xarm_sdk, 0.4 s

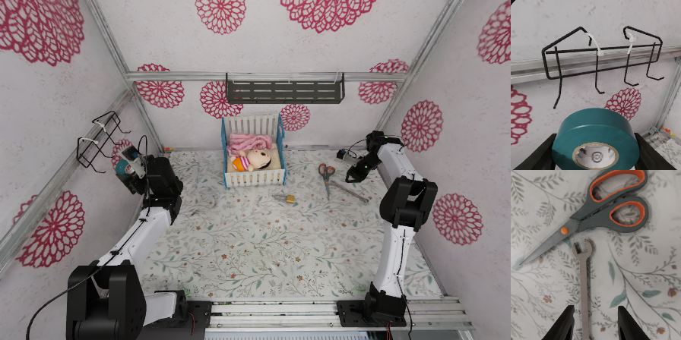R 499 -366 75, 18 19 -96, 77 -64 1, 42. L 360 460 314, 44 90 -1, 90 -44 -1, 71. Camera -57 52 804, 64 1 -77, 0 -100 -1
right.set_servo_cartesian([498.9, -365.6, 74.8, 179.1, -15.3, 50.5])
right.set_gripper_position(393)
left.set_servo_cartesian([359.8, 459.6, 313.8, -136.8, -88.9, 20.4])
left.set_gripper_position(656)

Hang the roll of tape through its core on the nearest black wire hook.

right.set_servo_cartesian([495.8, -368.7, 68.2, 180.1, -14.3, 49.2])
right.set_gripper_position(386)
left.set_servo_cartesian([358.6, 464.3, 318.4, -107.5, -88.8, -7.1])
left.set_gripper_position(275)
